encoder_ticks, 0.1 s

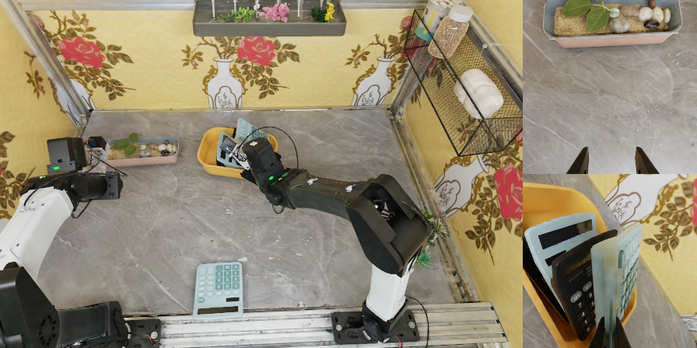R joints 41 107 66 8 24 -33, 435 -28 141, 85 17 -49, 49 -58 65, 7. L joints 9 77 54 -35 6 8, 338 343 149, 57 -1 -82, 0 -100 1, 37. Camera -108 -15 829, 57 -4 -82, -4 -100 2
2509,3264,2799,2135,2326,1669,7,2151,2922,2668,1654,2112,2136,37

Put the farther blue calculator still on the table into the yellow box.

2508,3297,2794,2148,2317,1670,0,2151,2922,2668,1654,2112,2136,38
